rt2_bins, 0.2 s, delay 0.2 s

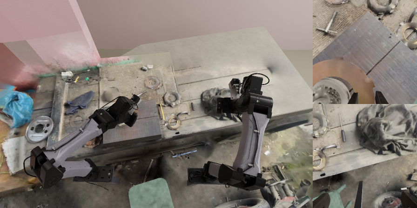R 270 -362 299, 44 -2 -90, -4 -100 0, 92. L 275 89 187, 49 -32 -81, -55 -84 0, 22. Camera -95 -46 976, 48 2 -87, 2 -100 -1

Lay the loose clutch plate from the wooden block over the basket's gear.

0 128 128 128 128 128 128 0 131 130 122 128 129 129 255
